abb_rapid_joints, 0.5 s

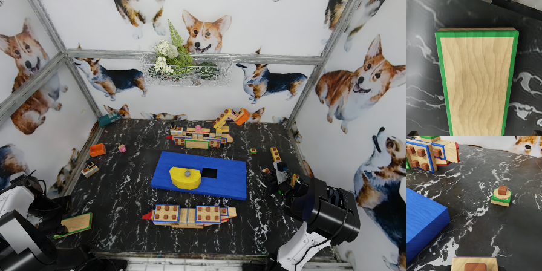R joints -29 106 27 51 -52 -21, 379 -352 57, 84 45 -30, 46 -89 -3, 32. L joints 47 79 49 -60 0 -61, 145 453 65, 0 -2 -100, 95 31 -1, 82. Camera -49 -51 803, 65 0 -76, 2 -100 2
T_ROB_R: MoveAbsJ [-28.6,106.0,27.3,50.8,-51.5,-21.0], vmax, fine, tool0;
T_ROB_R: g_MoveTo 31.5;
T_ROB_L: MoveAbsJ [46.9,79.5,49.2,-60.4,0.4,-60.6], vmax, fine, tool0;
T_ROB_L: g_MoveTo 82.4;

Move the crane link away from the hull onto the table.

T_ROB_R: MoveAbsJ [-28.3,115.7,27.2,64.2,-53.0,-20.2], vmax, fine, tool0;
T_ROB_R: g_MoveTo 0.0;
T_ROB_L: MoveAbsJ [46.9,79.2,49.2,-60.4,0.4,-60.6], vmax, fine, tool0;
T_ROB_L: g_MoveTo 83.3;
